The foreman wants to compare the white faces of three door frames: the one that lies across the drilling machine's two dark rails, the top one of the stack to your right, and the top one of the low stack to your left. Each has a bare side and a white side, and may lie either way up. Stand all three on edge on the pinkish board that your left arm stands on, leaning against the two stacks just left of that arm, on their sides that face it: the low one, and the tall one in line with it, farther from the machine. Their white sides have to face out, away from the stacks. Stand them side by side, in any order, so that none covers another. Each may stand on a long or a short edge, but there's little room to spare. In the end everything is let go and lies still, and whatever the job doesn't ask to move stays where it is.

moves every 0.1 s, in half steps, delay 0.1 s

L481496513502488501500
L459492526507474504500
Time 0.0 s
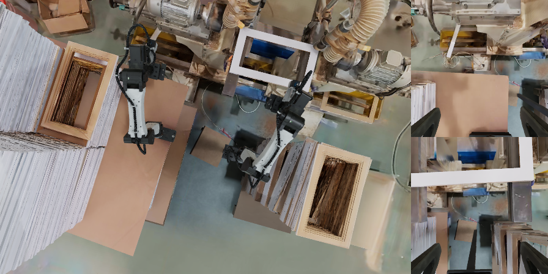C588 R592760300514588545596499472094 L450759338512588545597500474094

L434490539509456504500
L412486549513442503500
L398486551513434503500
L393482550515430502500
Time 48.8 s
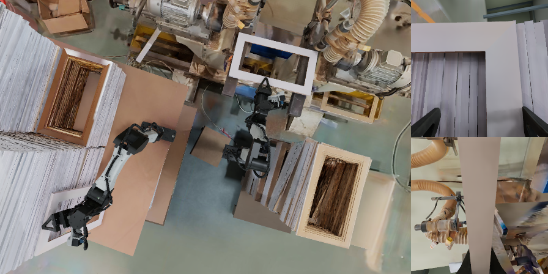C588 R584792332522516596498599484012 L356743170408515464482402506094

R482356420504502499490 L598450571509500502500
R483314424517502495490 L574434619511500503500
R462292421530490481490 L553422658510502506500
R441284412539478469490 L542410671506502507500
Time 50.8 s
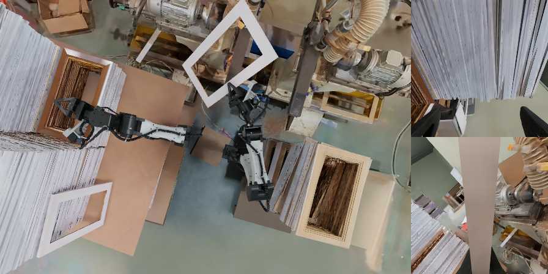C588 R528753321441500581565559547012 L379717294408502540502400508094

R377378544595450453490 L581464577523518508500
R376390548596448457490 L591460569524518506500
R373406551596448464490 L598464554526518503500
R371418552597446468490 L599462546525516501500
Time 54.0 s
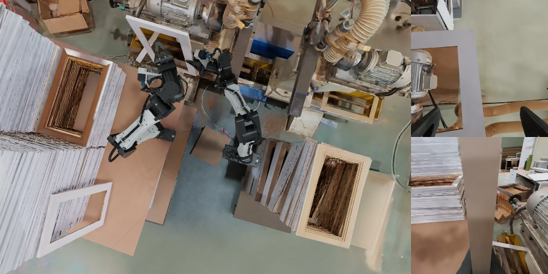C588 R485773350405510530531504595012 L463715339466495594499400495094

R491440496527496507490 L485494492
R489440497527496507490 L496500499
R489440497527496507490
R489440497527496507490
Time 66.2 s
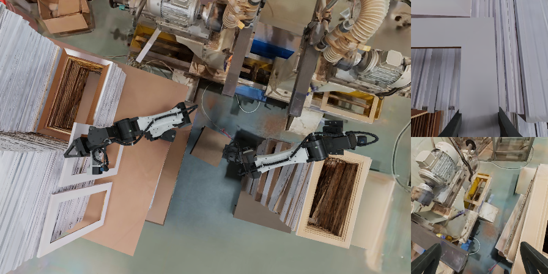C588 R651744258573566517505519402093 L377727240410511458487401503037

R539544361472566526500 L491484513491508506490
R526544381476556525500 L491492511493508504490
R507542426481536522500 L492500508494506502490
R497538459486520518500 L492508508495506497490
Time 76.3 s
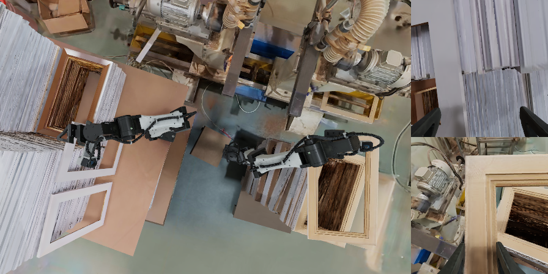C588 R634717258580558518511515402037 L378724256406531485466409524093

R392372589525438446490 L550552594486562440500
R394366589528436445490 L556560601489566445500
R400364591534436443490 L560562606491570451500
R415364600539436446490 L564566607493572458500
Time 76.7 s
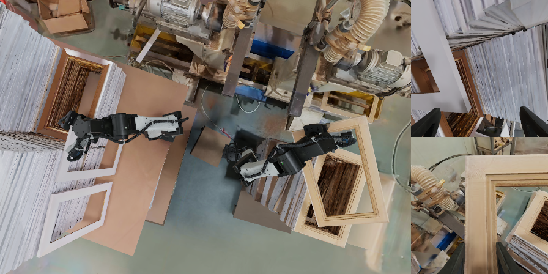C588 R613706269577542548542522412037 L381726270413548511460419543093

R424360610544434449490 L568564604493572465500
R424356610550436453490 L573560602494574471500
R422354608555436458490 L577556601495574474500
R408350595560434461490 L584556595496574476500
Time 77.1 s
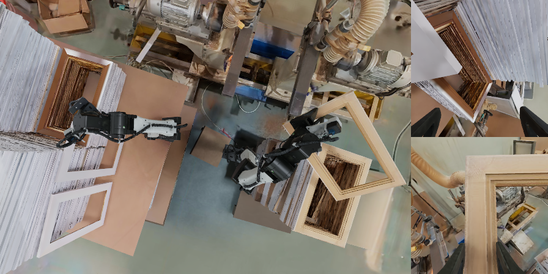C588 R600696283561526575569529434037 L388730286426555538473424559093

R397344580565436466490 L587562590496574476500
R384340561571436472490 L589566584496574476500
R375338544575436480490 L594566578496574478500
R384350523575442494490 L597566573498574478500
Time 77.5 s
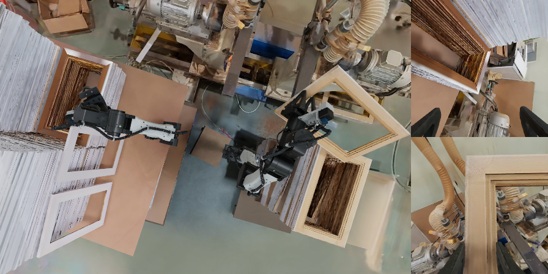C588 R585686295536509593585538464037 L395737300447559560493426567093

R394360508575448509490 L595566569498574478500
R405372495571452524490 L594570566500572475500
R413382486569454533490 L593570562500572475500
R420386480565456542490 L592570558500572475500
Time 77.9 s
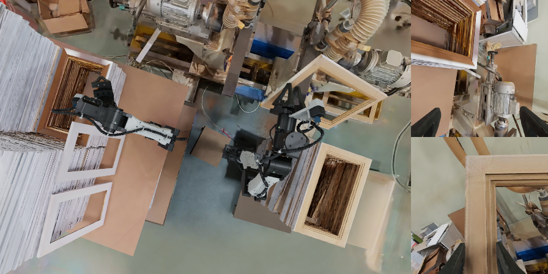C588 R570680299514495599582557492037 L405746312475562574514426566093

R425390475564456547490 L591564554502574479500
R430390469564456551490 L591566552502574479500
R438394463563458556490 L588566551504572478500
R442394462560458560490 L589564546504572478500
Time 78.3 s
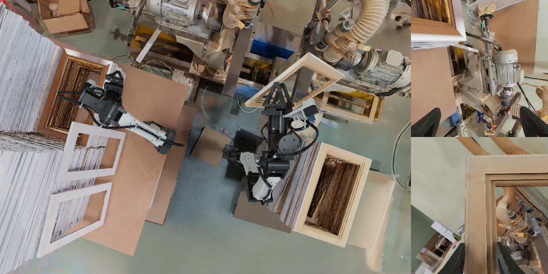C588 R559678299497486599562577513037 L416756321507563578532425558093

R446394463558458563490 L590562542506572478500
R448396469558456567490 L595560536506572478500
R451402472556456570490 L598562533508572475500
R449414479553456573490 L602562526507570473500
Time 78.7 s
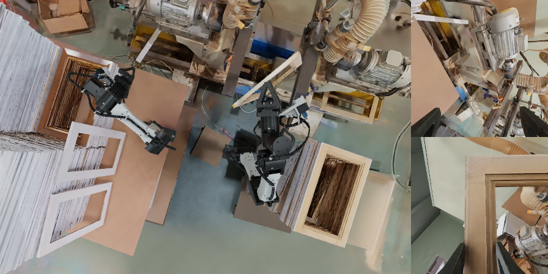C588 R551678300487477596536590526037 L426766328535561572545422544093

R449422481550454576490 L603562522507570473500
R447446487544454577490 L606562517507568473500
R446466492536454579490 L607562512509568471500
R441492497529458575490 L611564503509566471500
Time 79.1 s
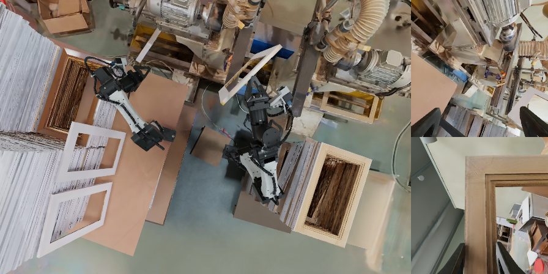C588 R539687308476472593497596529037 L442779335566554552553417520093

R441506504526460572490 L613564498508566469500
R442516509522464565490 L616564491508564469500
R443520513520466559490 L617564487508564469500
R455494504524472551490 L599552482505552472500
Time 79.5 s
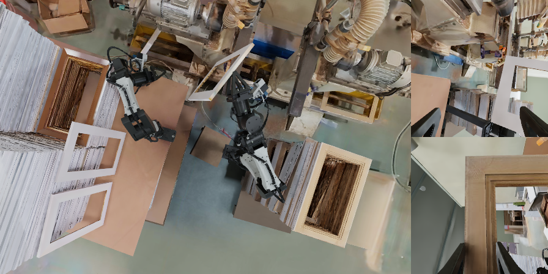C588 R526709316469478592474596514037 L459793337584546527549413495093

R463474500527476547490 L582538480503542472500
R478446489528482536490 L548512477494522479500
R490430480530488527490 L524496473485508483500
R494426477529490521490 L511486472479500485500
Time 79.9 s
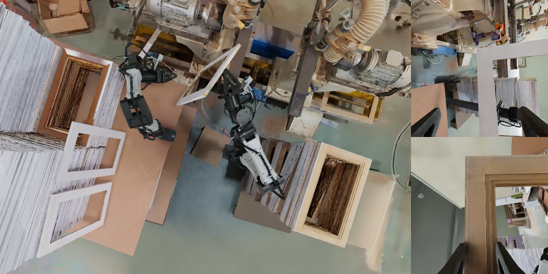C588 R522719321467482592466594506037 L468800337590542514544413479093

R492434479528490517490 L511486472477498485500
R489444484523490515490 L511486472475498486500
R488454487520490511490 L511486472475498484500
R485460490517490510490 L511486472475498484500
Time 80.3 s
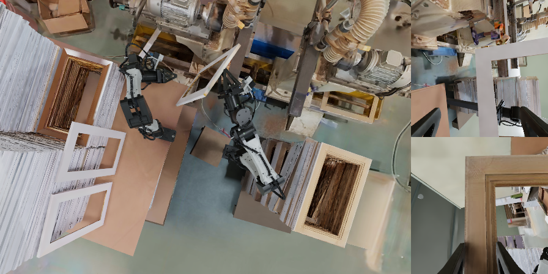C588 R522719321467482593466594506037 L468800337590542514544413479093

R484470494515490508490 L511486472475498486500
R484468494515492508490 L511486472475498484500
R485460492517492510490 L511486472475498484500
R486450487520490511490 L511486472475498484500
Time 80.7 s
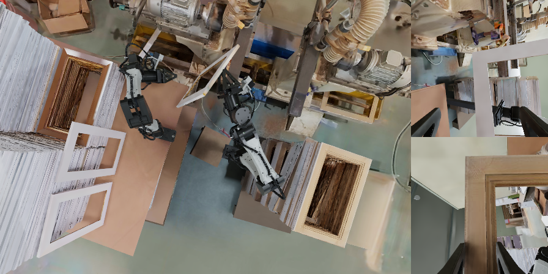C588 R521723322466486593468595503037 L468800337590542514544413478093

R488444485522490513490 L511486472475498484500
R489442484522492513490 L511486472475498484500
R488442485522490513490 L509486473474498486500
R488440485522490513490 L509488471474498486500
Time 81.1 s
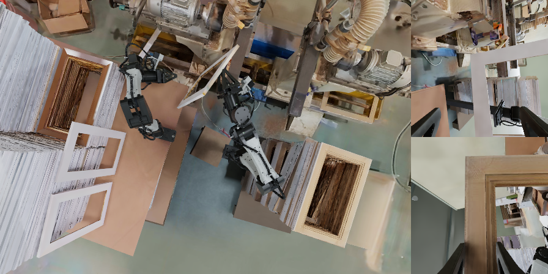C588 R521723322466487593469595502037 L468799338590541514543413478093

R489440484524490512490 L509488471474498486500
R489438484525490514490 L509488471474498486500
R489438484525492514490 L509488471472498487500
R489438484525492514490 L509488471472496487500
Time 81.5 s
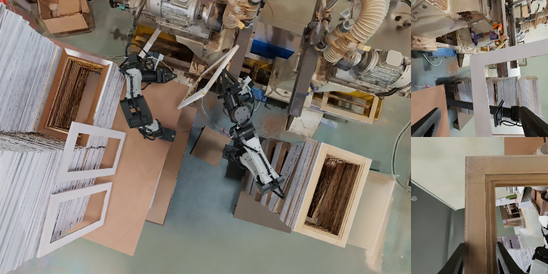C588 R521724322466487593469595502037 L468799337590541514543413477093

R489438484525492514490 L509490473474498488500
R489438484525490514490 L509490473474498488500
R489438484525492514490 L509490473474498488500
R488438485525490514490 L507490473474498488500
R489438484525490514490 L507492473474498488500
R489438484525490514490 L507492473474498488500
R489438484525490514490 L507492473475498490500
R489438484525492514490 L507492473475498490500
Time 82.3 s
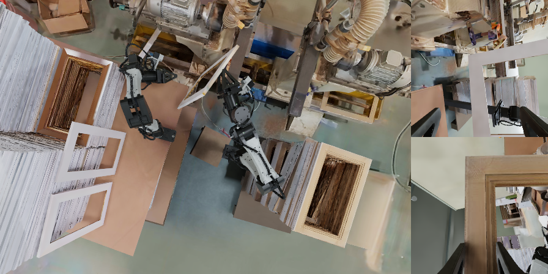C588 R521724322466487593469595502037 L468799337591540514542412478093

R489438484525492514490 L507492473475498490500
R489438484525492514490 L507492473475498490500
R489438484525492514490 L507492473475498490500
R490438486525492514490 L508492475475498490500
R489438484525492514490 L506494478477498492500
R489438484525492514490 L505496482482498495500
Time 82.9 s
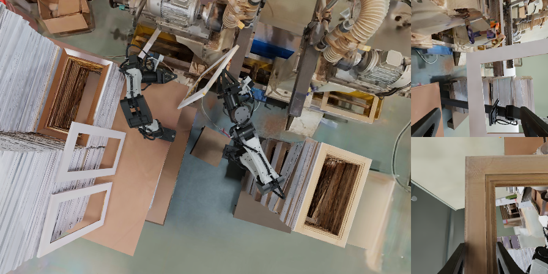C588 R521724322466487593469595502037 L469798336592538512540410482093

R489438484525492514490 L506496484484498496500
R489438484525492514490 L504496484484498496500
R489438484525492514490 L504496484486498495500
R492438486525492514490 L503496487486498495500
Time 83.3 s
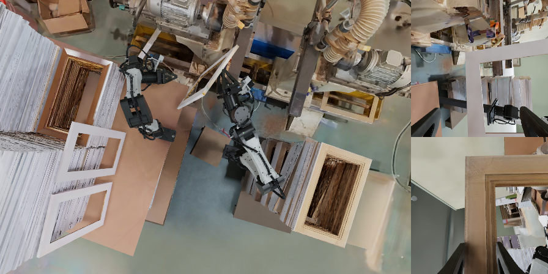C588 R521723322465487593469595502037 L469798336592538512540410483093

R496440486524494512490 L505496486486500495500
R501444487520496513490 L503496487487500497500
R501450489518498512490 L503496487487500497500
R501452489518498512490 L503496487487498497500
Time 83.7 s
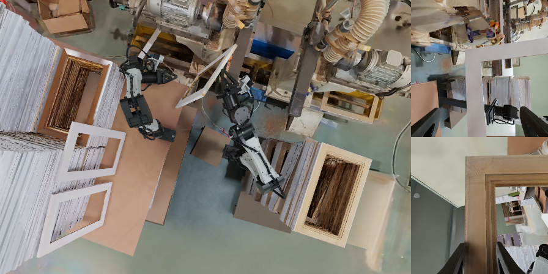C588 R520722322464484592468595503037 L469798335592538512539410483093

R501452489518498512490 L503496487489500497500
R503452489518498512490 L503496487489500497500
R504452491518498512490 L503496487489500497500
R504452491518498512490 L503496487489500497500
R503452489518498512490 L503496487489500497500
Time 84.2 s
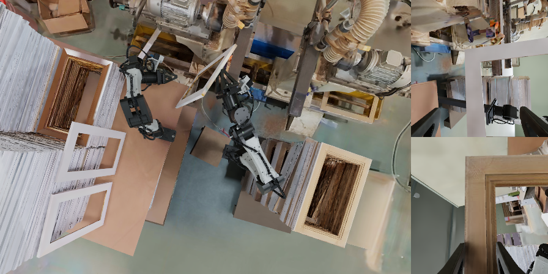C588 R519722322464484592468595503037 L469798335592538512539409484093

R503452489517498510490 L503496489491500498500
R504452491517498510490 L502496493494500500500
R504452491517498510490 L501498496
R504452491517498510490
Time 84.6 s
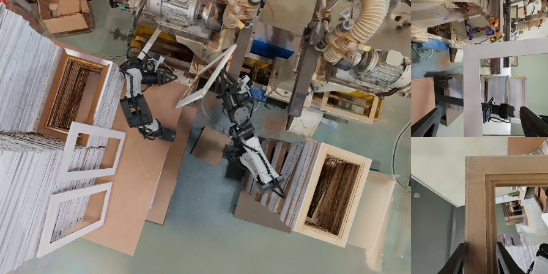C588 R519722322464484592468595503037 L469798334592537510538408487093

R500500500500500500490 L500500500
hold
hold
hold
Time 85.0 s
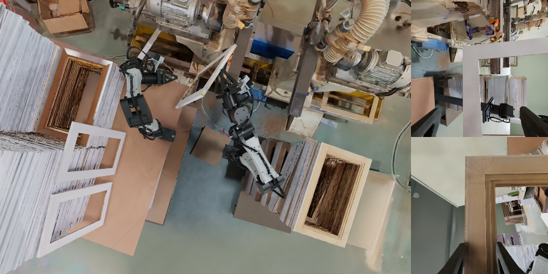C588 R519722322464485592468595503037 L469798334592537510538408488093

R500496500
R500494500
R502494499
R500494500
R502494499
R502494499
R501494498
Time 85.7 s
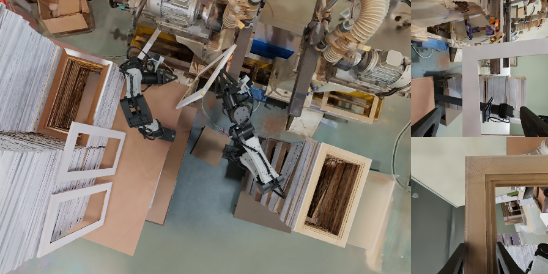C588 R519723322464485592468595503037 L469798334592537510538408488093

R502494499
R502494499
R501494498
R502494499
R502494499
R502494499
R501494498
R502494499
R502494499
R501494498
R501494498
R502494499
R502494499
R502494499
R501494498
R501494498
R502494499
R502494499
R502494499
R501494498
R502494499
R501494498
R502494499
R502494499
R501494498
R499494498
R500496500
R500498500500500500490
R500500500
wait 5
L522518490496502493487
